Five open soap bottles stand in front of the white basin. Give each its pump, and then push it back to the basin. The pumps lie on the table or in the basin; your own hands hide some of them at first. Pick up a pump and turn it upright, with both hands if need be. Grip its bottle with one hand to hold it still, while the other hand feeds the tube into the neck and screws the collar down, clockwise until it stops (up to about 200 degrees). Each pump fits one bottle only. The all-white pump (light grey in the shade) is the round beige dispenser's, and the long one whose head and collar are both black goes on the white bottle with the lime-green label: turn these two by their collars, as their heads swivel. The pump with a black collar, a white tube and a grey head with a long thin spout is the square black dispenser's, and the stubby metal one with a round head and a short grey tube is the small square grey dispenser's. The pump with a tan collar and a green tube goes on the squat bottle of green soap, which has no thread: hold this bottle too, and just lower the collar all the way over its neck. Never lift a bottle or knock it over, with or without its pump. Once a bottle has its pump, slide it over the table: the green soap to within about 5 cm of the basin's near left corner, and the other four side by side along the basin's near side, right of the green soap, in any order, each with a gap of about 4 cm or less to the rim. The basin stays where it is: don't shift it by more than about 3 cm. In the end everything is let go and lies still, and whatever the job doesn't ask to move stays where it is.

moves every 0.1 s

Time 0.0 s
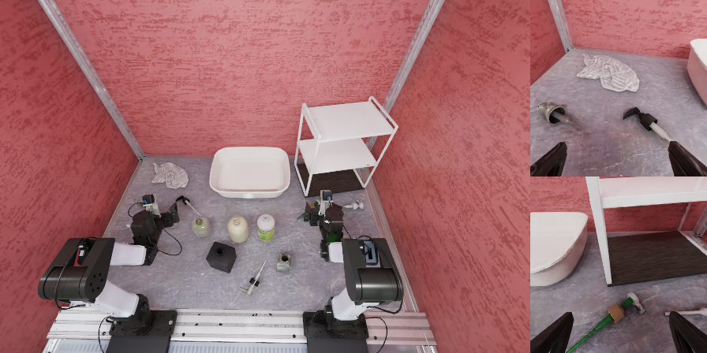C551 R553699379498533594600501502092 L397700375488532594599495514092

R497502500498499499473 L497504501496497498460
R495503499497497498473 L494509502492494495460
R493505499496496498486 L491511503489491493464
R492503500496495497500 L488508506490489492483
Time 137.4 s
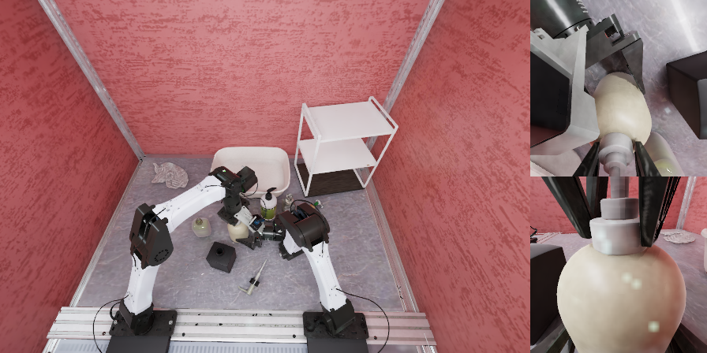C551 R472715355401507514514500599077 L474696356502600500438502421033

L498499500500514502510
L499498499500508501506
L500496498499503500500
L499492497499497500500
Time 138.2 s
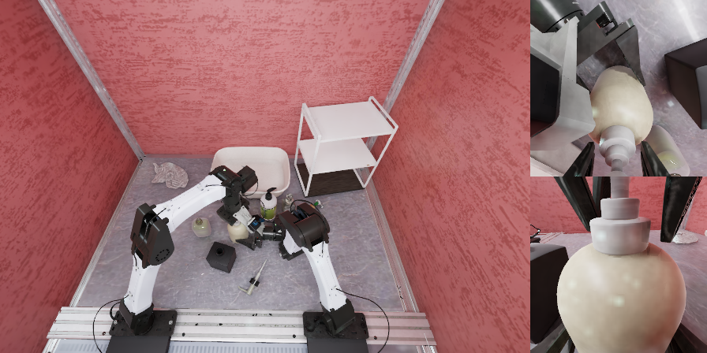C551 R472715355401507512512501599077 L473695356500600501437500422042

L502472498499478498500
R498500507500504500490 L503465498502477495517
R496501513499507499490 L502461497504476493515
R491501521499511499490 L495463498504474492491
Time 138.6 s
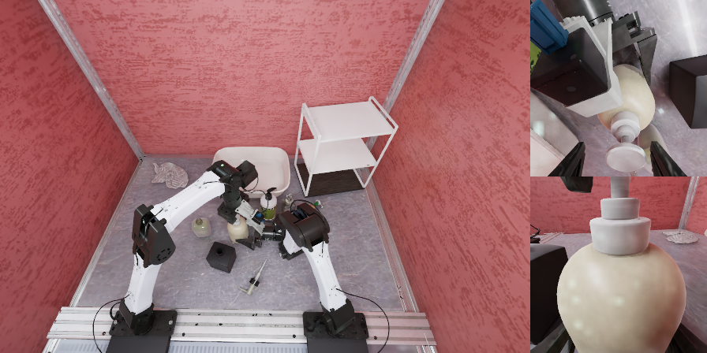C551 R472715355401507512512501599077 L474690357501600503450503413059

R486501528499514499490 L492460501505473490491
R482502534499518500490 L488458505507472488491
R481502537500520500490 L484460507507472487491
R480503539501521500490 L482468509506471487495
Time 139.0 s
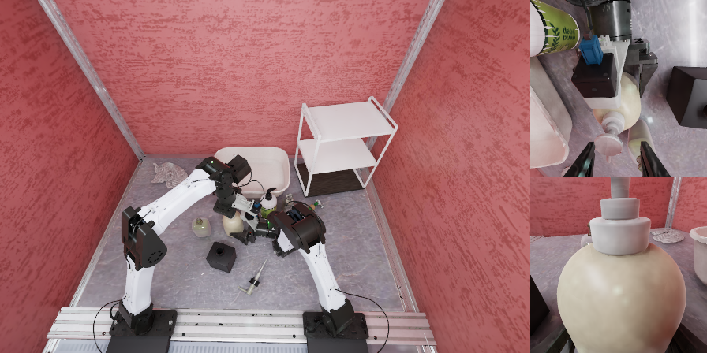C551 R466715363403508523524502597077 L470683359506599509474510404040

R481503540500522500490 L483473510505471487496
R481503540501522500490 L485477511505471487500
R482502540501522501490 L486477511505472486500
R484502536501520501490 L486477512506472485500
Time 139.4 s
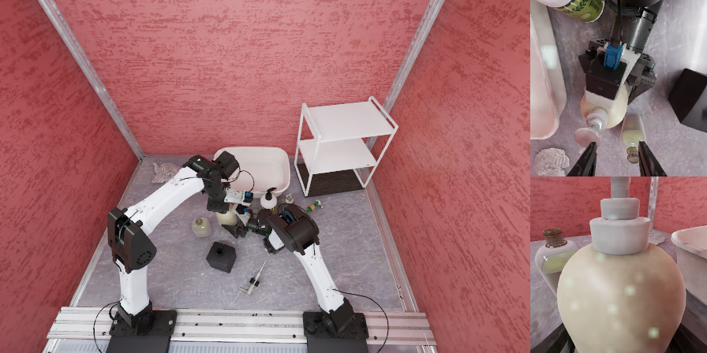C551 R458715372408508538538502593077 L463682362508599513500513401037

R486501533501518501490 L486477512507472485500
R491501527501515501490 L487477511507472484500
R494500522502512501490 L488477512508473484500
R498501516502509501490 L488478512508473484500
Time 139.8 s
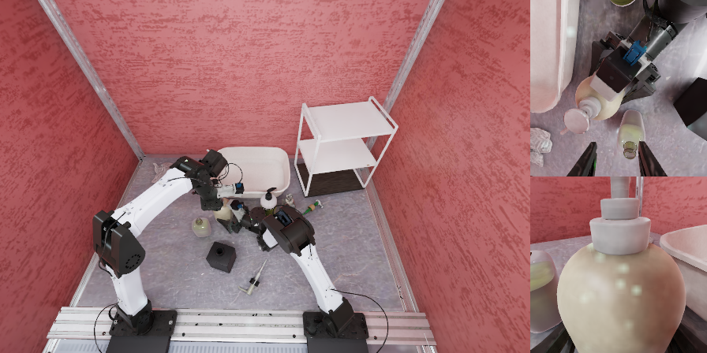C551 R454715377411509546546502589077 L457681365510598519522516404037

R500501512502507501490 L487479513508473484500
R501501510502506501490 L486479513508472484500
R502501509502506501490 L486479513509472484500
R502501509502506501490 L487479513509474484500
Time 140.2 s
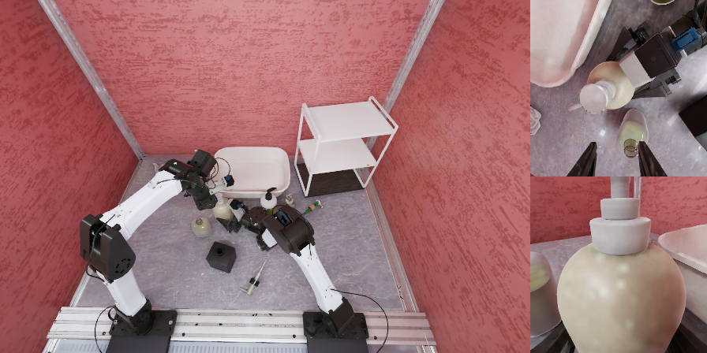C551 R454715378412509547547502588077 L449682368512596526549517415037

R502501509502506501490 L490479512509477485500
R502501508502505501490 L492478512509480487500
R503501505502504501490 L497479509508486489500
R503500503 L498479507507488490500
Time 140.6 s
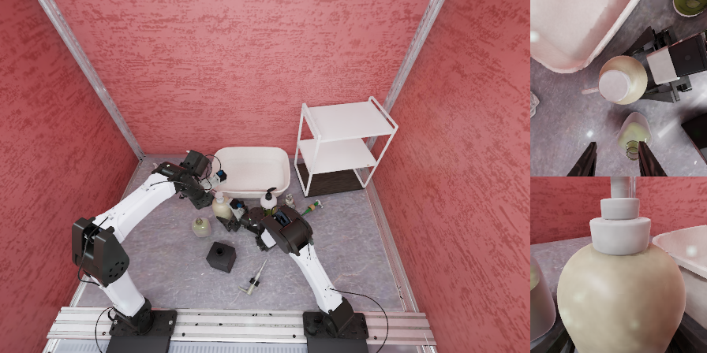C551 R454715380414507550551501586077 L446682370513594531563516424037

R502500502 L496480505507489491500
L494480504507489491500
L493480504507489492500
L493480505507489492500
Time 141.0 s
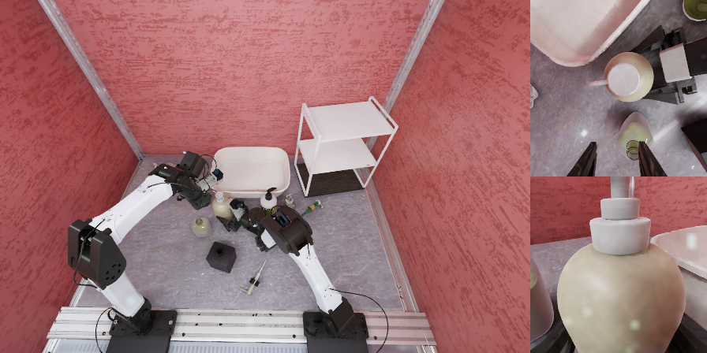C551 R454715380414507551552500586077 L444682371513593533569515429037

L496480505507491492500
L498480505506493493500
L500479504506495494500
L501479504506496494500
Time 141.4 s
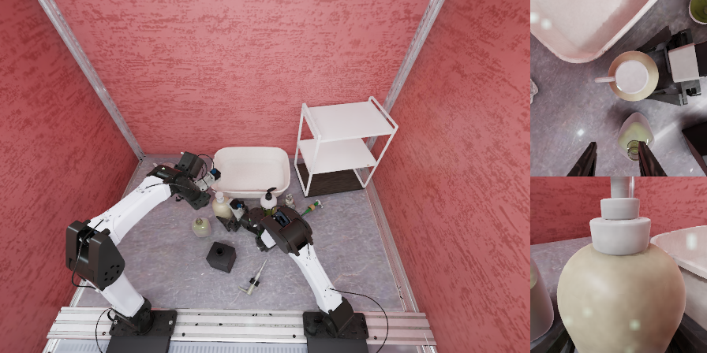C551 R454715380414507551552500586077 L443683371513593534572515432037

L501479504506496494500
L501479504506496494500
L501481503506497495500
L502486503504499496500
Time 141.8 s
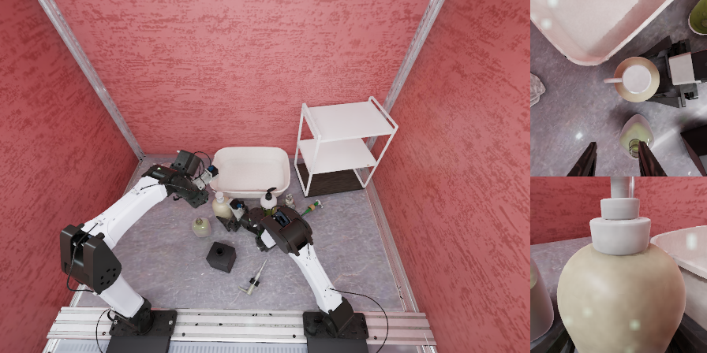C551 R454715380414507551552500586077 L442679371514591538574515435037

L503493502
L502499501
L502500501
L502500501
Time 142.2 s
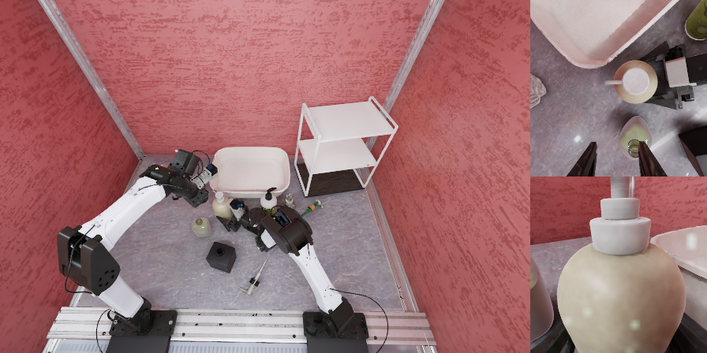C551 R454715380414507551552500586077 L442677371516590539575515435037

hold
hold
hold
hold
hold
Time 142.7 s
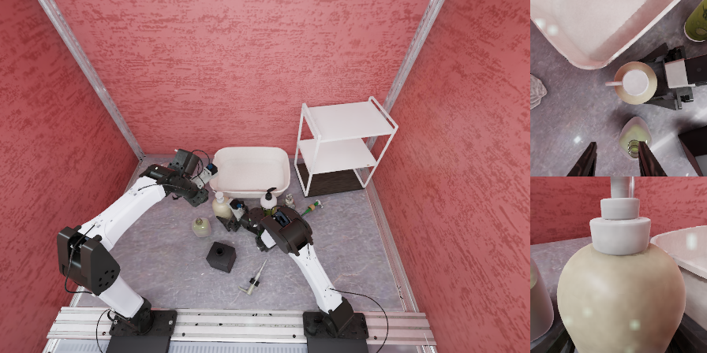C551 R454715380414507551552500586077 L443677372517590540575514435037

hold
hold
hold
R500500499500500500515 L507496490497498500500
R500499500500500501515 L514490480495496499500
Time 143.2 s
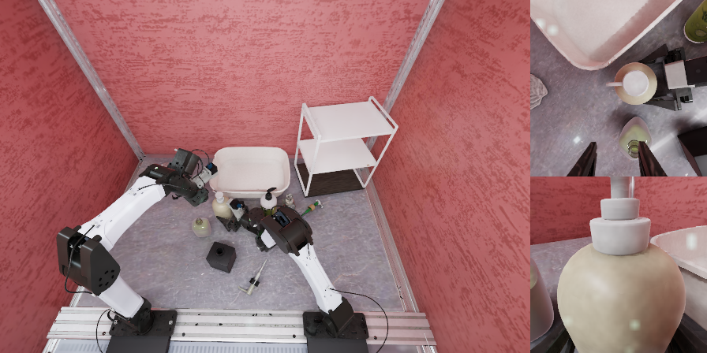C551 R454715380414507551552500586077 L443676372517590540575514436037

R500500500500500501514 L519485472495495498500
R500504500 L522484466494496498500
R503503497496500498500 L518482464495495499500
R506498495496499497500 L515477464496494498500
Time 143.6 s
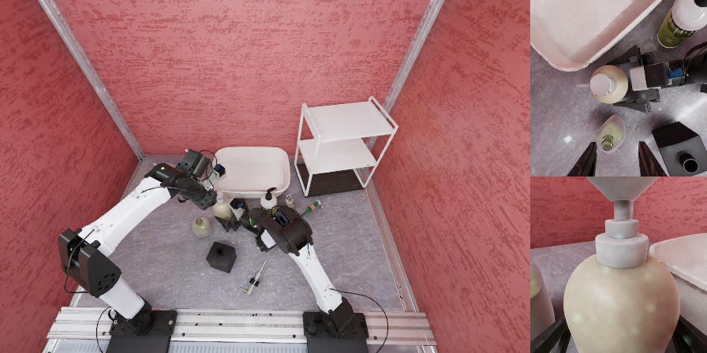C551 R454713380414504551551499586090 L453672364520591536576508436037

R511489492496499497500 L514474463498494498500
R514474491497499498500 L513474463498494498500
R518456494499501499500 L512475463498493498500
R522449497499503500500 L511477464498492498500
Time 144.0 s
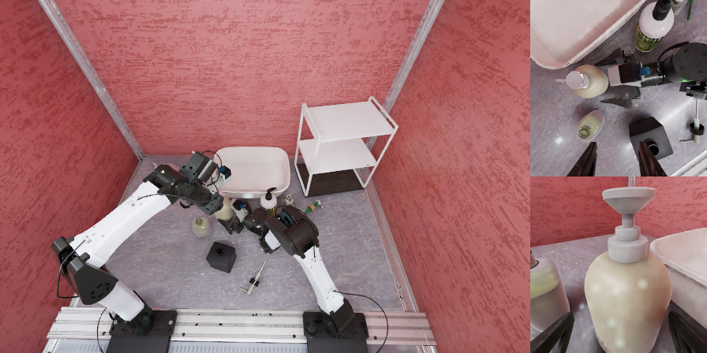C551 R458708376414508551551501586090 L461664354524591535578503438037

R517449498499504500473 L509481467498492498500
R511453499498504499473 L507484469498493498500
R506460499498505499486 L504487473499493499500
R504462500496505498500 L504494474498493500500
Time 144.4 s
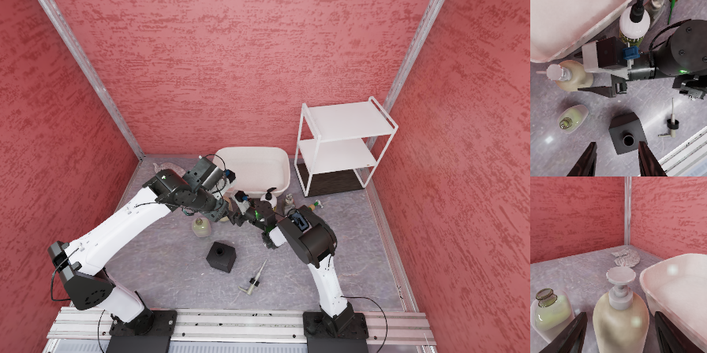C551 R461692376416504554554499584064 L467660346526590534580499440037

R503462501495506498500 L505500474498494501500
R502466501495506498500 L504504477498494501500
R503462505495506499500 L504510479497494502500
R505459510494506499500 L503516481496494504500
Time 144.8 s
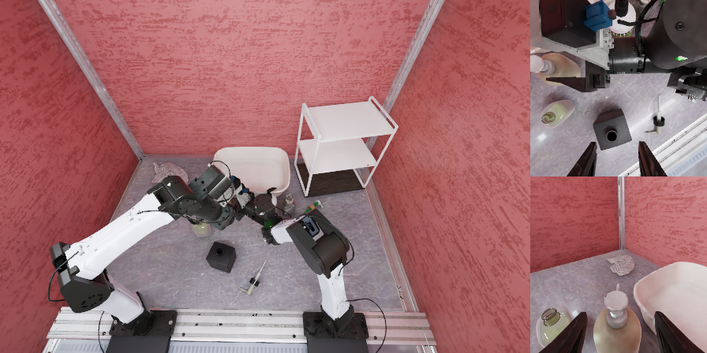C551 R462683376418506557557500582064 L471660340527591532582496442037

R508459512494506499500 L503519482496495505500
R516459515494508499500 L506522484495496505500
R524464517493510499500 L507527485494496506500
R531469520492511498500 L509529487494496507500
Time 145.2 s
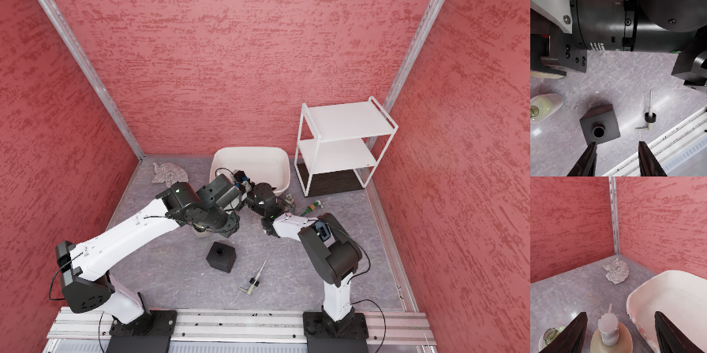C551 R465670380422508561562503579064 L475664334526592528583493445037

R538476522491513498500 L510532487494496508500
R542482521490514497500 L511532487494496508500
R543487518489514497500 L510531488494496507500
R546492515489514497500 L509531488494497507500
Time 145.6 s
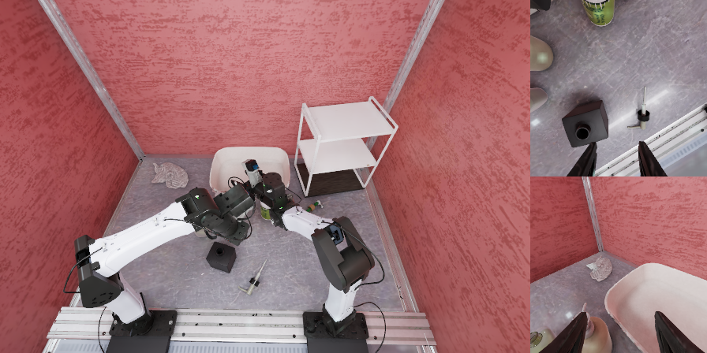C551 R475666387429514569570507571064 L480670331522595523584493446037

R548495511489514497500 L509531487494497507500
R547496509490514497500 L509531486494497507500
R548499505490514497500 L509532485494498507500
R549503502489514496500 L509532484494498507500
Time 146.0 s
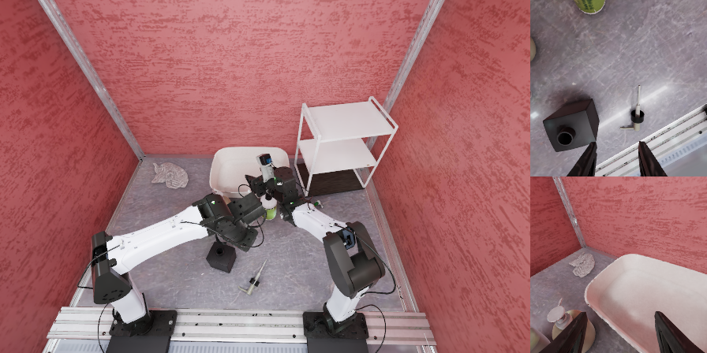C551 R490666392441523577580510559064 L486678327519597518585494448037

R549506499489513496500 L508532484494498507500
R550509497489514495500 L507532483494498508500
R551511495489514495500 L506533482494498508500
R549511493489514495500 L505532482494498508500
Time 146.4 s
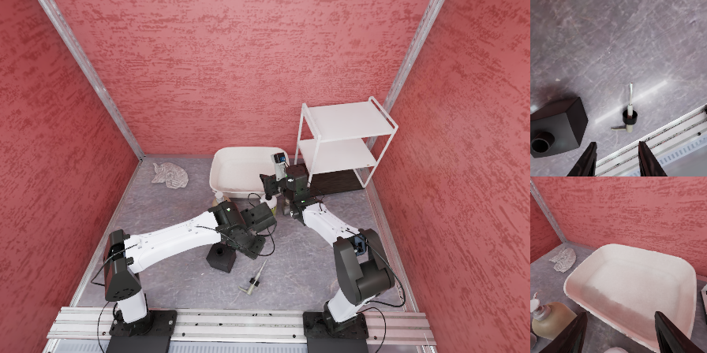C551 R504668393452532582588511547064 L490685323515598514586494449037

R551510492489514494500 L505532482494498507500
R551510490489514494500 L504533482494498507500
R550510489489514494500 L504533482495498507500
R550512487489514494500 L503534482495498508500
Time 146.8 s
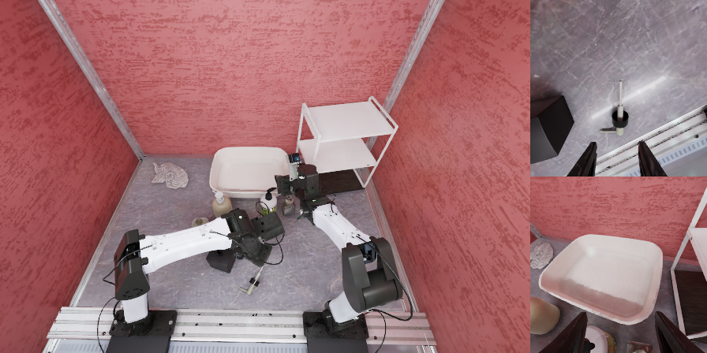C551 R518671392465541584594511534064 L495691319513599510586494450037

R548512486490514494500 L502534482496499508500
R545511486490513494500 L500532484496499507500
R535508487492510495500 L497527487497499507500
R529505488494509496500 L493523491498499506500
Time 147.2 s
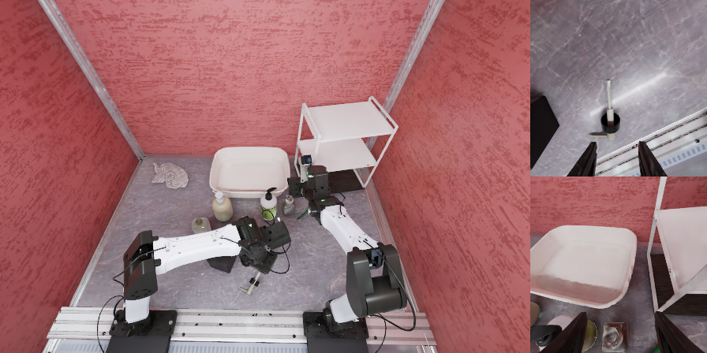C551 R530674391477549584597509521064 L498698316511599507587494450037

R526503488495507496500 L491521493498500507500
R525501488496507496500 L489520494498500507500
R523500489497506497500 L488519494498500507500
R519499490497505497500 L488519494499500507500
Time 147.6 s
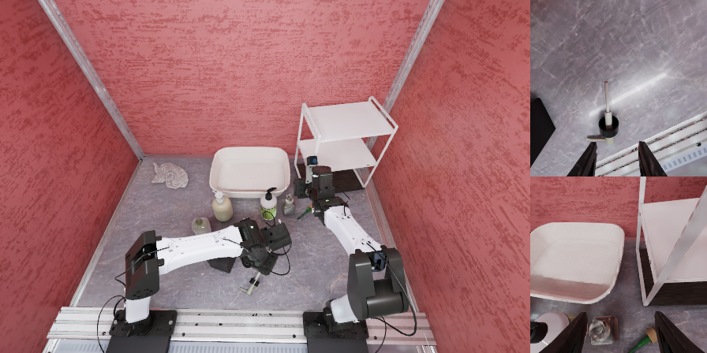C551 R536675390483552584598508516064 L498700316511599507587494451037

R517500490497504497500 L487518494499500507500
R516499490497504497500 L487517494499500507500
R516498490498504497500 L487517494499500507500
R515497490498504497500 L487517494498500507500
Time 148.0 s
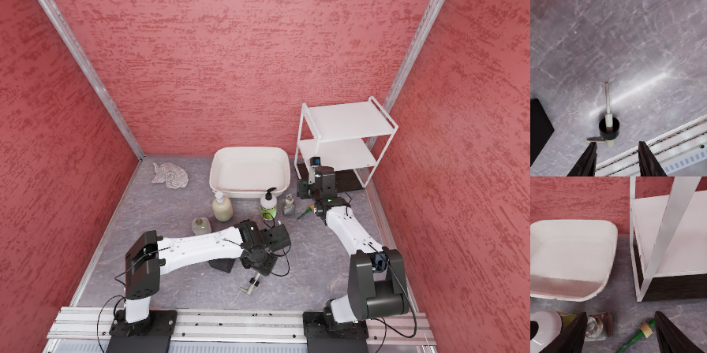C551 R539676389486553583599507512064 L498701316510599507587494451037

R513496491499504498500 L487516494498500507500
R510497491499503498500 L488514494499500507500
R508497492 L487514494499500507500
R507497492 L487514494499500507500
